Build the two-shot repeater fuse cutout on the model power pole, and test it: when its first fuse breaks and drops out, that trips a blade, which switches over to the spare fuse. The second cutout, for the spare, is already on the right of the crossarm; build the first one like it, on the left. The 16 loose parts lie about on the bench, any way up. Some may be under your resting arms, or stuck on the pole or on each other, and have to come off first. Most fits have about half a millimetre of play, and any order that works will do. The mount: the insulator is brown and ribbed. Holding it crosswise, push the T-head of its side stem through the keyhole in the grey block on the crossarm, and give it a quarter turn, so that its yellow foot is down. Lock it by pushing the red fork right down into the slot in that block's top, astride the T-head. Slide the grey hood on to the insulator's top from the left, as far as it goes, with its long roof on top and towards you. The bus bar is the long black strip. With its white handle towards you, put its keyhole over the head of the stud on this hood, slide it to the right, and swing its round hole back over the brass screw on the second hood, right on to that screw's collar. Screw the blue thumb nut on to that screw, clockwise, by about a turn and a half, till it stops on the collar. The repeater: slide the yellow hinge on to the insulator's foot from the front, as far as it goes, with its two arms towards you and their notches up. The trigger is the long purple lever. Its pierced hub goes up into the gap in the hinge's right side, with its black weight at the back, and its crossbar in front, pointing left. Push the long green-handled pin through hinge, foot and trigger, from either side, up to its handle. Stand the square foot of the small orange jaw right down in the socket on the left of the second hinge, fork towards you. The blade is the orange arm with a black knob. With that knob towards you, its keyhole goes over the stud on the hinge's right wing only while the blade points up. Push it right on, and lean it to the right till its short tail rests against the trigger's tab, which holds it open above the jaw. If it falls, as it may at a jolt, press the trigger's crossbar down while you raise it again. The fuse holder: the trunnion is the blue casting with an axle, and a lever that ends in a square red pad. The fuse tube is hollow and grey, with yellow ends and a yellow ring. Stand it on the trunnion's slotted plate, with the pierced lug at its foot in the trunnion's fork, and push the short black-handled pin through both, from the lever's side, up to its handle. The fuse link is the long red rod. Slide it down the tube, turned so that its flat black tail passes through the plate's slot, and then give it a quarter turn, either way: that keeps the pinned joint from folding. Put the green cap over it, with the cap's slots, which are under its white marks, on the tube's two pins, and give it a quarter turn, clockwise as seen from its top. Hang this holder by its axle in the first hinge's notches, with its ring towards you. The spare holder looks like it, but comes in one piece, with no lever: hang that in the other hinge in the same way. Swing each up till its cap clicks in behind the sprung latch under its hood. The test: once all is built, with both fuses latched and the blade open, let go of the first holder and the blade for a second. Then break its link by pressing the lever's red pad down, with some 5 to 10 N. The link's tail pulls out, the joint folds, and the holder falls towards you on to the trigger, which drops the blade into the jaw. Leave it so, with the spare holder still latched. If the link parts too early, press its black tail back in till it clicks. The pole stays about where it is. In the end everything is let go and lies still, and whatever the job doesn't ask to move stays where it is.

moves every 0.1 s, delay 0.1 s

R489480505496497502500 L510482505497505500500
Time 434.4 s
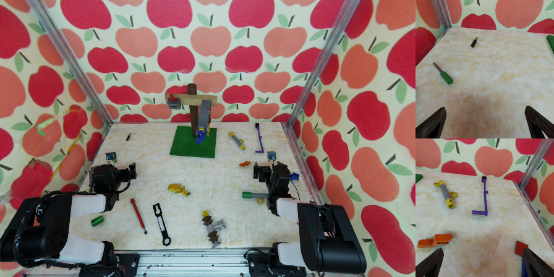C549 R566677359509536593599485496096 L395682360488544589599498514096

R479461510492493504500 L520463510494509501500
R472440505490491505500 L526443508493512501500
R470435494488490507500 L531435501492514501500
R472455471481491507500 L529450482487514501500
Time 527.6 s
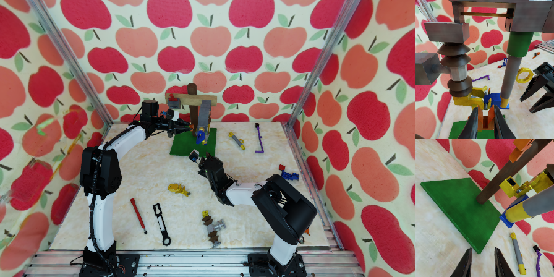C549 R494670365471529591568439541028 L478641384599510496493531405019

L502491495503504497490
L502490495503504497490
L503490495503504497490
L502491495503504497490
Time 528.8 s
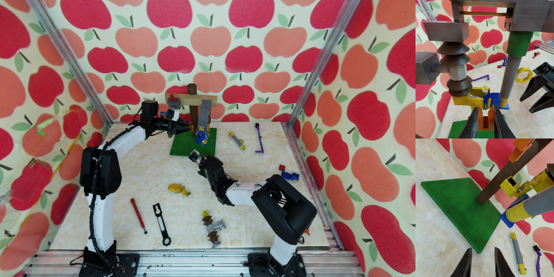C549 R494670364471529591568439541028 L478641384599510496493531405019

L502491495503504497490
L502491495503504497490
L502492494503504498490
L502492494502504498490
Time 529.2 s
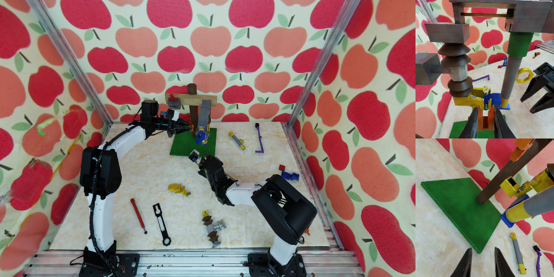C549 R494670364471529591568439541028 L478640384599510496493531405019

L502492494502504498490
L502491495503504497490
L502491495503504497490
L502491495503504497490
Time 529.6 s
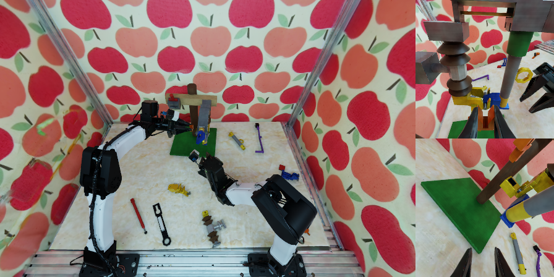C549 R494670364471529591568439541028 L478641384599510496493531405019

L502492494503504498490
L502492494503504498490
L502492494503504498490
L502491495503504497490
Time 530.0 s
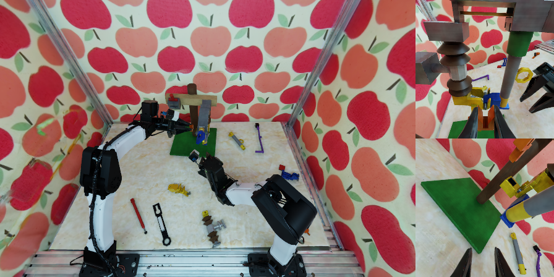C549 R494670364471529591568439541028 L478641384599510496493531405020

L502491495503504497490
L502491495503504497490
L502491495503504498490
L502492494503504498490
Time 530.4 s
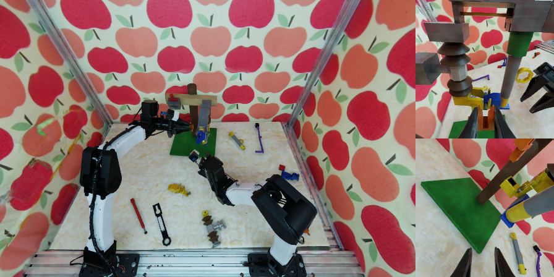C549 R494670364471529591568439541028 L478641384599510496493531405020

L502491494503504498490
L506494496503504497490
L510497498503504497490
L509497498503504497490
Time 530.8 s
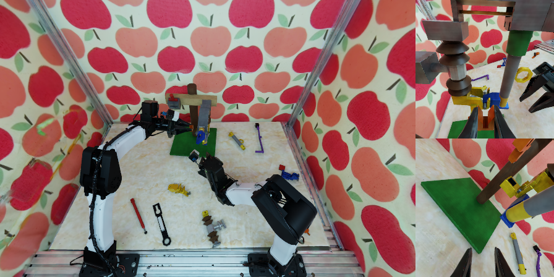C549 R494670364471529591568439541028 L479641384599510496493531405020

L510501498503503498490
L509500498503503498490
L509500498503502498490
L510502499502502498490
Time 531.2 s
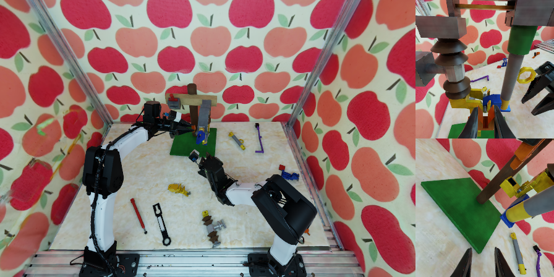C549 R494670364471529591568439541028 L481642384599510495492532405020

L510503500502502498490
L510503500502502498490
L508501500503502498490
L506498499503502498490
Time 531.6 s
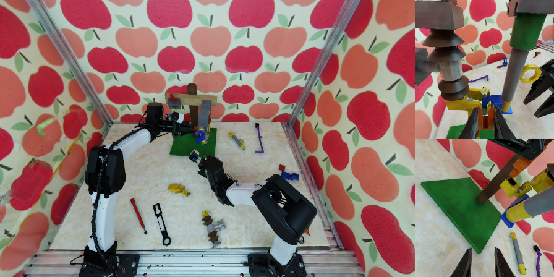C549 R494670364471529591568439541028 L483645385599509495492531405020

L504496499503502498490
L503495498503502498490
L503495498502502499490
L503496498502502499490
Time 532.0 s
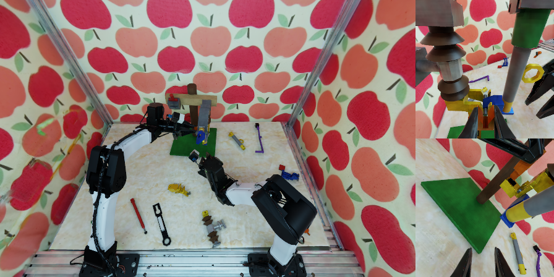C549 R494670364471529591568439541028 L484645385599509495492532405020

L503496497502502499490
L503495497503502498490
L503495497503502498490
L503495497503502498490
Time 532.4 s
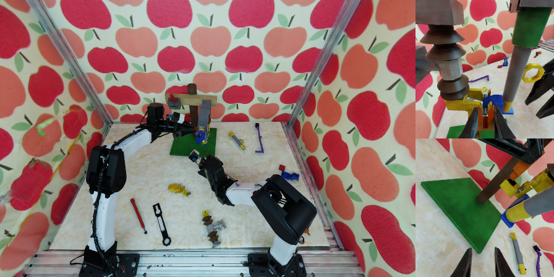C549 R494670364471529591568439541028 L484645385599509495493531405020

L503494497503502499490
L503494497502502499490
L503494497502502499490
L503493497503502499490
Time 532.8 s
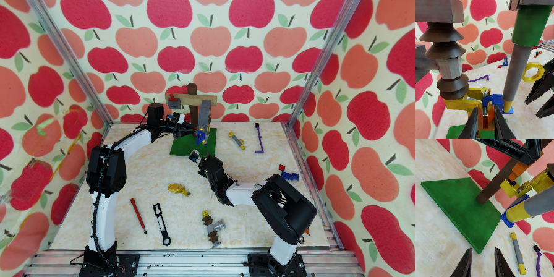C549 R494670364471529591568439541028 L484646385599509495493531405020

L503493497503502498490
L503493497503502498490
L503493497503502498490
L503493497503502499490
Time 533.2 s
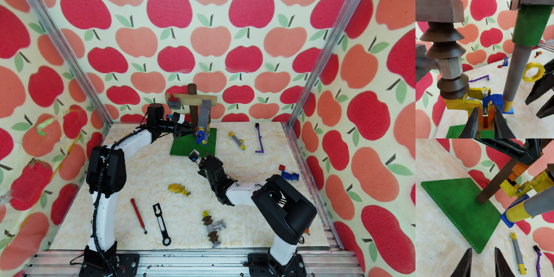C549 R494670364471529591568439541028 L484645385599509496493531405020

L503494497503502499490
L503496498503503499490
L503499499504504498490
L503499499504504498490
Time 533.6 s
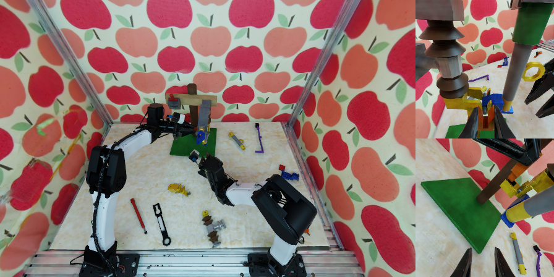C549 R494670364471529591568439541028 L484646385599509495493531405020

L503497499504503498490
L503497499504503499490
L503497499503503499490
L503497499503503499490
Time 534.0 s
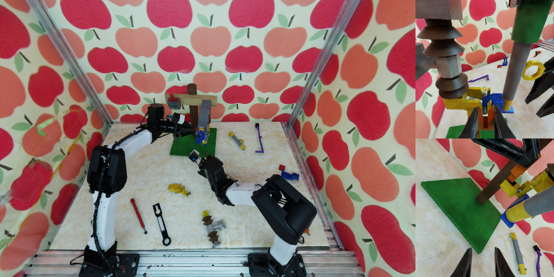C549 R494670364471529591568439541028 L484646385599509495492532405020

L503497498502502499490
L503497498502502499490
L503497498502502499490
L503497498502502499490
L503497498502502499490
L503497498502502499490
L503498498502502499490
L503497498502502499490
L502497498502502499490
L499494498501501499490
L495491498500499500490
L495491498
L496492498
L497492497
L497492497
L497492497
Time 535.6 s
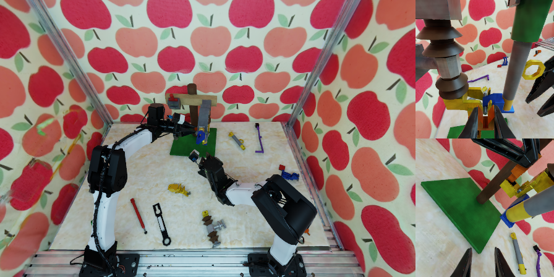C549 R494670364471529591568439541028 L484646385599509494492533406020

L497492497
L497492497
L497492497
L498492498
L498492499
L499492500
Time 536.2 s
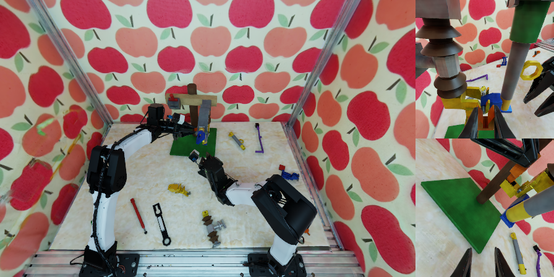C549 R494670364471529591568439541028 L484646384599510494492530405020

L499492500
L499492500
L501493500503501498490
L504495500504502498490
L506496499504503497490
L506496499504503497490
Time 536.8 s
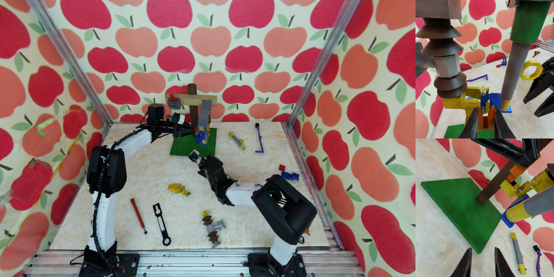C549 R494670364471529591568439541028 L484646385599510494492530405020

L505497499504503497490
L504498500504502498490
L504499499504502498490
L504499499503502498490
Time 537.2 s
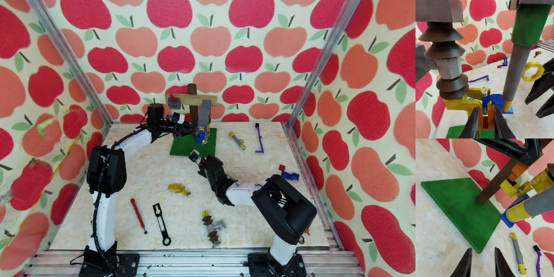C549 R494670364471529591568439541028 L484646385599509495492531405020

L504499499503502498490
L504497499503502498490
L504497499504503498490
L503497499504503498490
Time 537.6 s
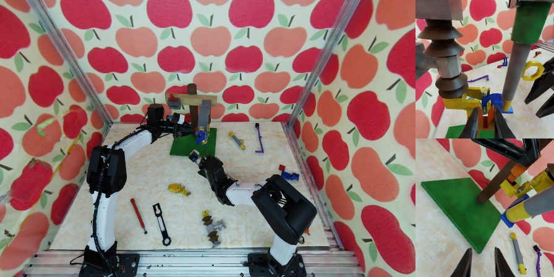C549 R494670364471529591568439541028 L484646385599509495492531405020

L504497499504503499490
L504497499504503499490
L504497499504503498490
L504496500503502498490
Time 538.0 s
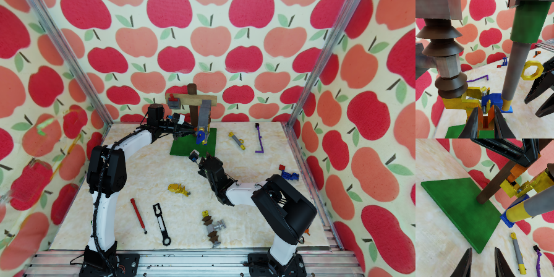C549 R494670364471529591568439541028 L484646385599509495492531405020

L504496500504502498490
L504497500503502498490
L504497500503502498490
L504497499503502498490
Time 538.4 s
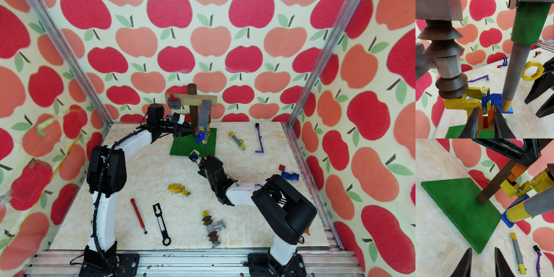C549 R494670364471529591568439541028 L484646385599509495492531405020

L504498499504503498490
L503499499503503499490
L503498499504503499490
L504497499504503498490
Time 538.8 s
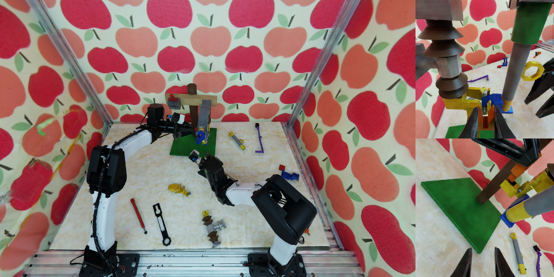C549 R494670364471529591568439541028 L484646385599509495492531405020

L504496500504502498490
L504496500504502498490
L504497500504502498490
L504497500503502498490
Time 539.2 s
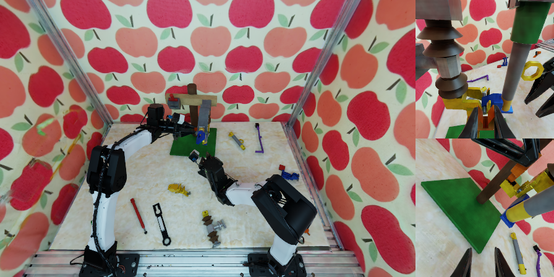C549 R494670364471529591568439541028 L484646385599509495492531405020

L504497500503502498490
L503498499503502498490
L503498499503502499490
L504498499503503499490
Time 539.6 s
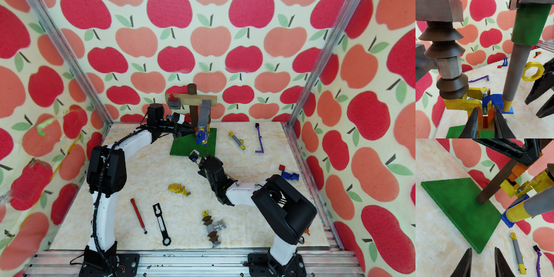C549 R494670364471529591568439541028 L484646385599509495492531405020

L504497499504503499490
L499494499502501499490
L495491498501499500490
L496491498
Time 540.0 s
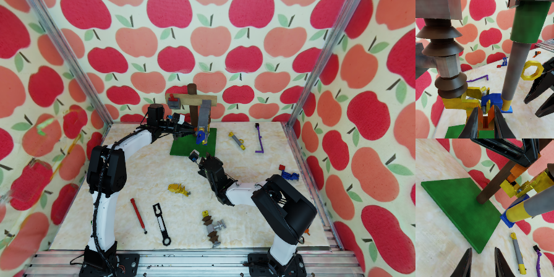C549 R494670364471529591568439541028 L484646385599509495492530405020

L498492497
L498491499
L499491499503501499490
L499491499503501499490
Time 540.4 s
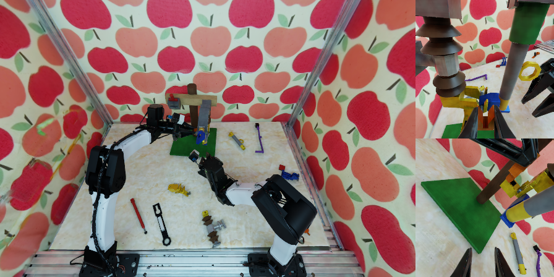C549 R494670364471529591568439541028 L483646384599510495492528404020

L499491500503501499490
L499491500503501499490
L499491500503501499490
L499491500503500499490
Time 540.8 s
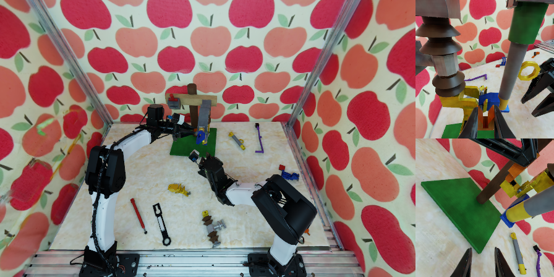C549 R494670364471529591568439541028 L483647384599510495492528404020

L499490501503500498490
L499491500503500498490
L499491500503501498490
L499491500503501499490
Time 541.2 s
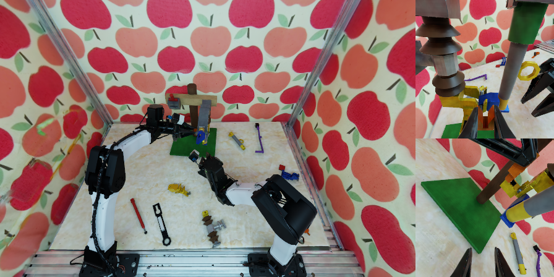C549 R494670364471529591568439541028 L483647384599510495492528404020

L499490501503501499490
L500490501503501499490
L502492502504502498490
L505493502506503497490
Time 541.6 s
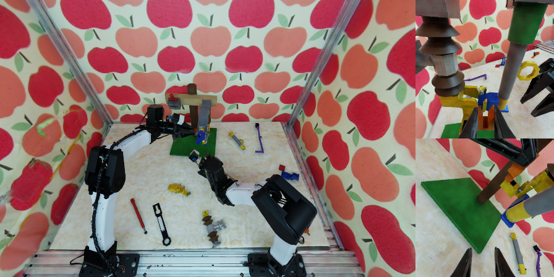C549 R494670364471529591568439541028 L483647384599510495492528404020

L507495503507503497490
L508495503507504497490
L507496503506504497490
L505498503506503497490
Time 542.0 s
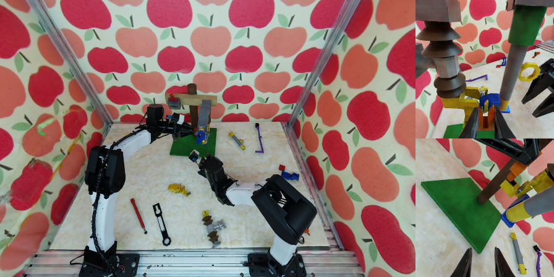C549 R494670364471529591568439541028 L483645384599509495492530405020

L505501502504503497490
L505503502504503498490
L505504501503504498490
L505505501502504498490
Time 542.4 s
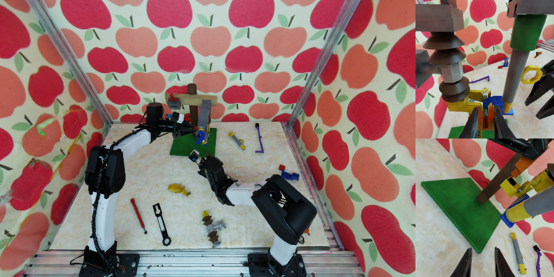C549 R494670364471529591568439541028 L483644385600509495493533406020

L505505501502504498490
L505504501502504498490
L505503500503504498490
L504502500503503498490
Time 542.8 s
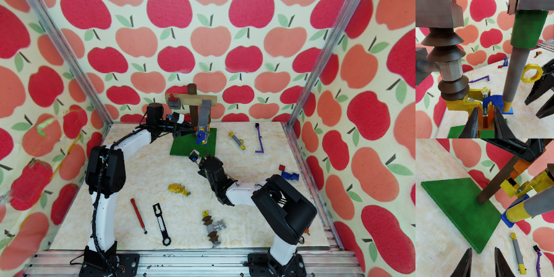C549 R494670364471529591568439541028 L483645385600509495493532406020

L505502500503504498490
L505502500503504498490
L504502500503504498490
L505503500503503498490
L505503500503503498490
L505503500503503498490
L505504500503503498490
L505504500502504499490
L504505499501503499490
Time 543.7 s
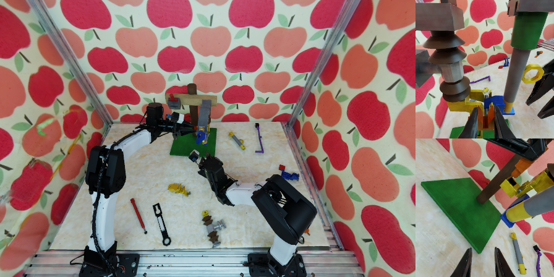C549 R494670364471529591568439541028 L483644385600508496493534406020

L504505499501503499490
L504503499502503499490
L504503498502503499490
L504503499502503499490
L504503499502503499490
L504503499502503499490
L504503498501503499490
L504503498501503499490
L504503499501503499490
L504503499502503499490
L504503499502503499490
L504503498502504499490
L504503498502504499490
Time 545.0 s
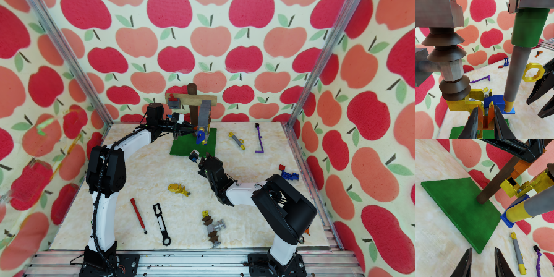C549 R494670364471529591568439541028 L483645385600509495493534406020

L504502498502504498490
L504501499502504498490
L504501499502504498490
L504502499501503499490
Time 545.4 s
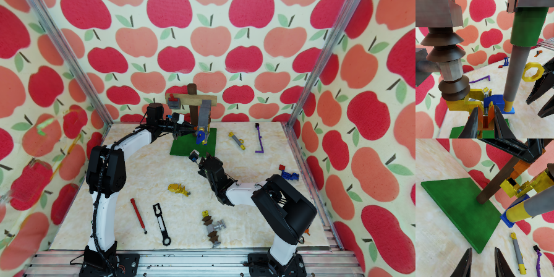C549 R494670364471529591568439541028 L483645385600509495493534406020

L504502499501503499490
L504502499502503499490
L504502499502503499490
L504501499502503499490
L504501499501503499490
L504501499501503499490
L504501499502503498490
L504501499502503498490
L504501499502503498490
